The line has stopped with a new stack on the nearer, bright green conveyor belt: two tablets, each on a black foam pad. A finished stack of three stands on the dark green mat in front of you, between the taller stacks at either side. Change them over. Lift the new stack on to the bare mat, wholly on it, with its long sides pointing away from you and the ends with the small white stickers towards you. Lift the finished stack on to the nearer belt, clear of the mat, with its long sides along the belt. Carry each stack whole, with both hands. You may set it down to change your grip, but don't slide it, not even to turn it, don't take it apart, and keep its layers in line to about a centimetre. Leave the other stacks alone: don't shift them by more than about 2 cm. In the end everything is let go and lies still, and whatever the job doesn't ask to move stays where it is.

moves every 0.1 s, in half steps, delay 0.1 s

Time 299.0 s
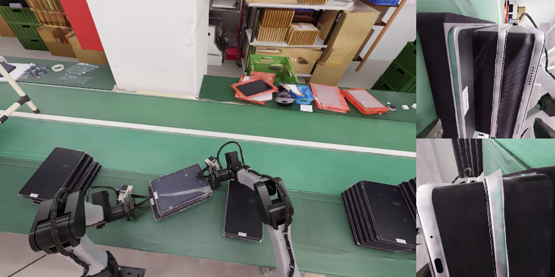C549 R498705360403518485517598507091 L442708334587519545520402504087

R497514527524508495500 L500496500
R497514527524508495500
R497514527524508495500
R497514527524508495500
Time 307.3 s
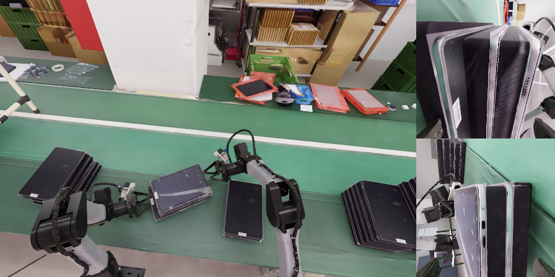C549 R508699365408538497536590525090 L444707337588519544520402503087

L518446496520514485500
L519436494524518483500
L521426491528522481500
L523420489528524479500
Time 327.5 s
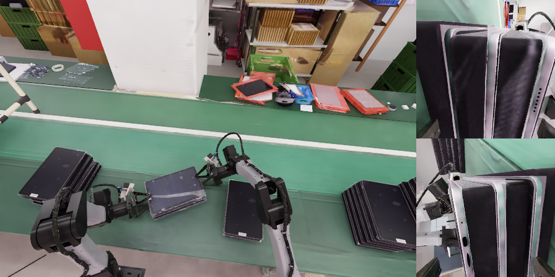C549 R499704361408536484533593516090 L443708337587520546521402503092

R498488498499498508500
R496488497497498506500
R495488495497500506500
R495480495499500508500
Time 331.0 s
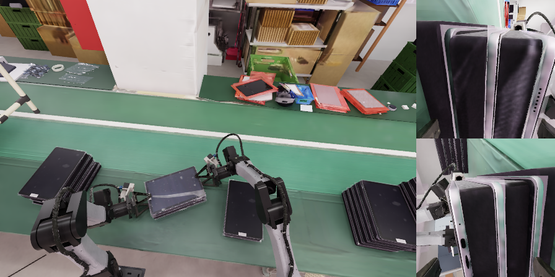C549 R498704360407533484531594514090 L443708337587520546521402503092

R505552495489504489500
R501550494489504491500
R497550492489504491500
R493540489491502493500
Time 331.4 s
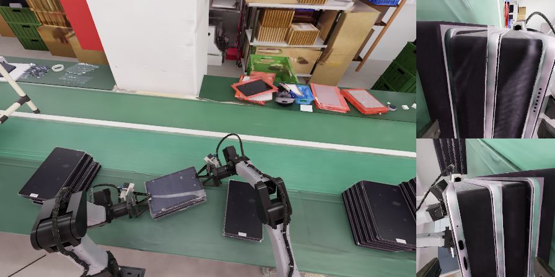C549 R498705361407534485532594513090 L443708337587520546521402503092

R490528487493502495500
R488516487496502497500
R486508484498500498500
R484498482498498500500
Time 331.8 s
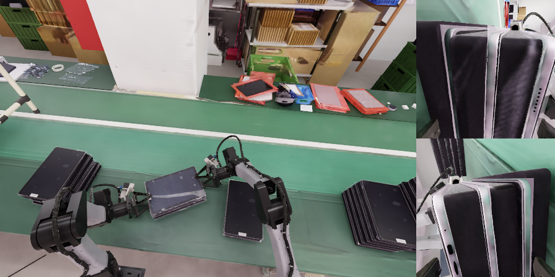C549 R498707361407534485532594510090 L443708337587520546521402503092

R483490480
R490494483
R496500486
R497504490
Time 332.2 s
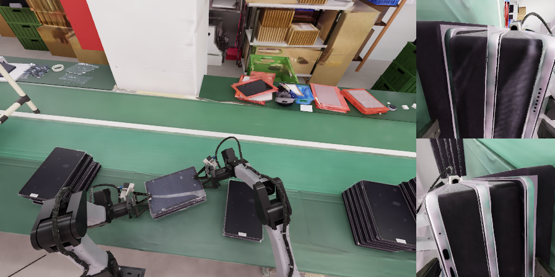C549 R497707360407533485532594511090 L443708337587520546521402503092

R497504488
R497506488
R497504488
R497504488
R497506488
R497506488
R497504488
R497504490
R497502490
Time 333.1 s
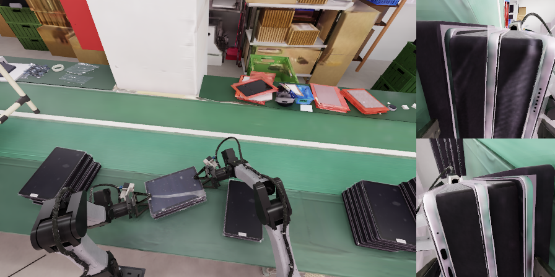C549 R497707360407533485532594511090 L443708337587520546521402503092

R497502492
R497502492
R497500492
R497500492
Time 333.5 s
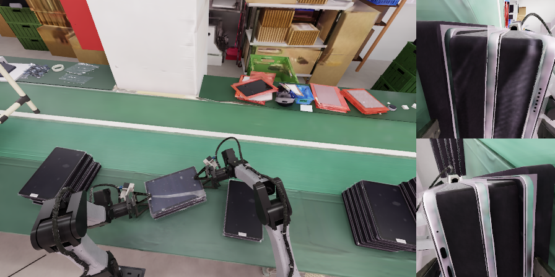C549 R497707360407533485532594512090 L443708337587520546521402503092

R498478502501498506500
R501456510506498513500
R501456510506498513495
R499458508505498511495
R499458508506498513495
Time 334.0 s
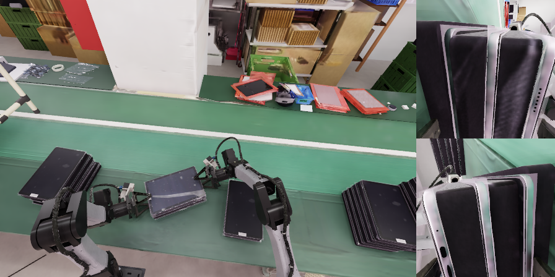C549 R497707360407533485532594512087 L443708337587520546521402503092

R499458508508498513500
R499458508508498513500
R499458508508498513500
R499458508505498511500
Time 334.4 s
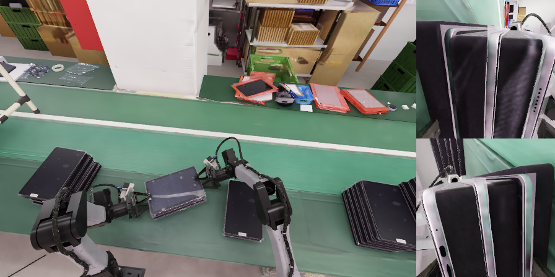C549 R497707360407533485532594512084 L443708337587520546521402503092

R499458508505498511500
R497460508507498511500
R499460508505498511500
R499462508507498511500
R499462506507498511500
R497464506507498511500
R497468506507498509495
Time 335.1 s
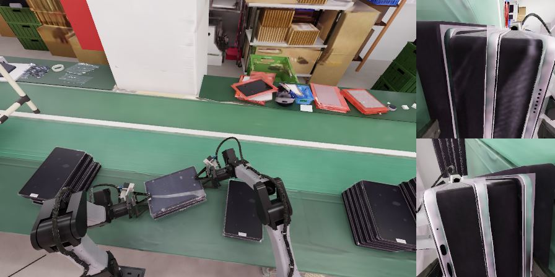C549 R497705360406531485530595512084 L443708337587520546521402503092

R497478506507498507495
R498490502502498502494
hold
R498504500
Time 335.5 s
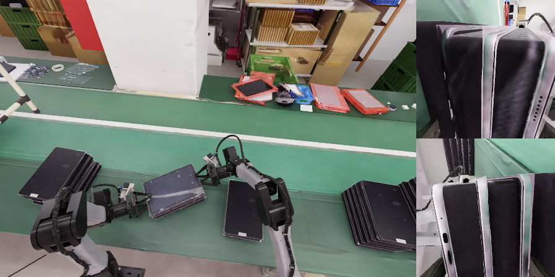C549 R497702361405528485526595515079 L443708337587520546521402503092

R500510500
R500514500
R500514500
R500514500
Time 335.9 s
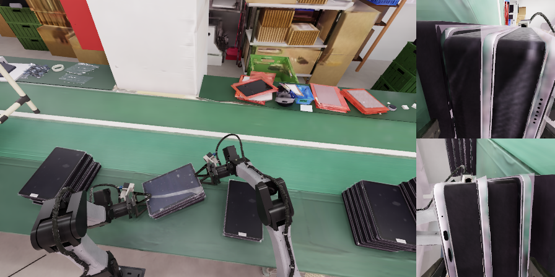C549 R497701361405528485525595515078 L443708337587520546521402503092

R500514500
R500514500
R500516500
R500514500
R500514500498502498495
R500514500498502496495
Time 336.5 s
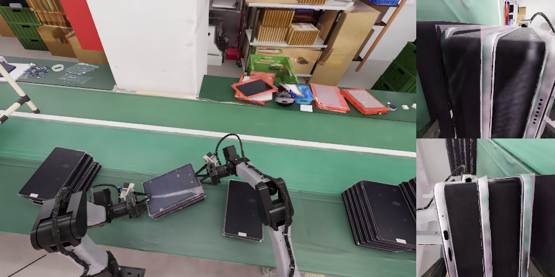C549 R497701361405528485525595516076 L443708337587520546521402503092

R500514500
R500514500
R500514500
R500512500
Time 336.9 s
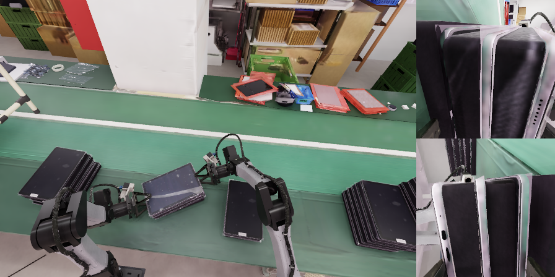C549 R497701361405528485526595515075 L443708337587520546521402503092

R500512500
R502512500
R502510498
R502510498
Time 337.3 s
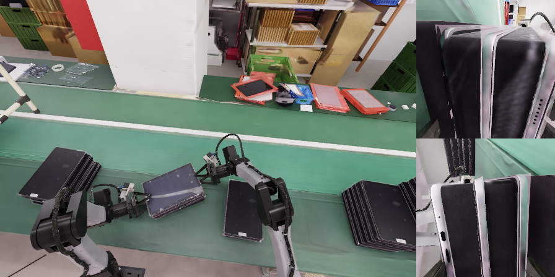C549 R497701361405529485527595515075 L443708337587520546521402503092

R502516498498500498500
R503520496495500495500
R503526496493502493500
R503532494493502491500
R505536493491502489500
R505542491489502489500
R505542491489502489500
R505540491489502489500
R505540491489502489500
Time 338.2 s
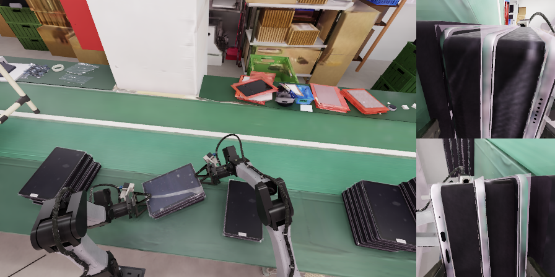C549 R497702361405529486527595515075 L443708337587520546521402503092

R505538491489502489500
R505538491489502489500
R505536491489502489500
R505534491489502489500
R503528492491502491500
